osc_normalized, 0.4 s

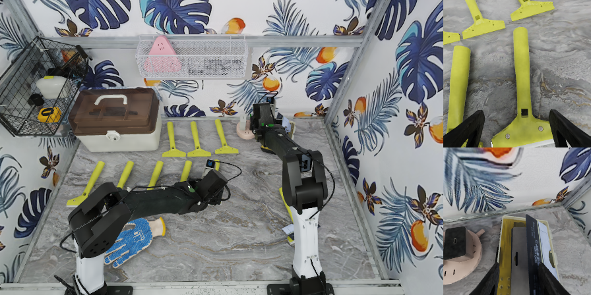R 604 -281 119, 74 -38 -56, -31 -93 21, 46. L 349 -16 52, 67 -8 -74, -21 -97 -9, 77. Camera -128 -61 883, 62 -1 -78, -1 -100 0

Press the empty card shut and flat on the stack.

[-0.002, 0.015, -0.140, 0.157, -0.009, -0.027, -0.01, -0.003, -0.002, -0.002, 0.003, -0.003, 0.001, -0.70]
